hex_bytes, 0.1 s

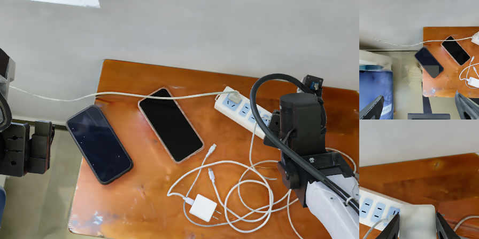R 226 774 224, 18 80 57, 96 -2 -28, 46. L -227 524 141, 4 87 48, 99 3 -13, 92. Camera 846, 0 96 28, 100 0 0

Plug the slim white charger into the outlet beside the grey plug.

7CC7FA81082B8097D4FFF800800800800800800000
